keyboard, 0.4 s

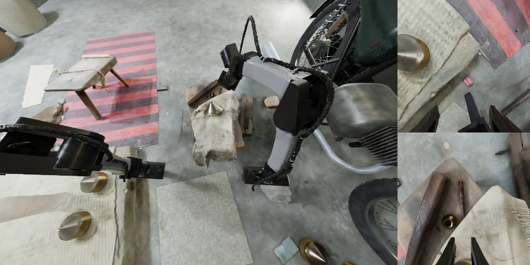R 137 490 504, -5 88 46, 89 25 -38, 20. L -543 505 101, -12 96 24, 51 -15 85, 61. Camera 884, -2 92 40, 100 3 0

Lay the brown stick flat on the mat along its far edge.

L> d63 f41 w73 i4 e11 l4 x1
